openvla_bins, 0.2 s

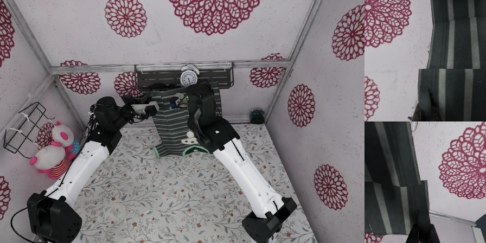R 86 -118 647, 24 -66 71, -25 -75 -62, 11. L -134 -103 734, 59 -64 50, 31 75 58, 11. Camera 887, -2 -69 -72

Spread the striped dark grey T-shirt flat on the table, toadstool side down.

124 117 143 141 110 133 0 124 116 133 135 120 122 0
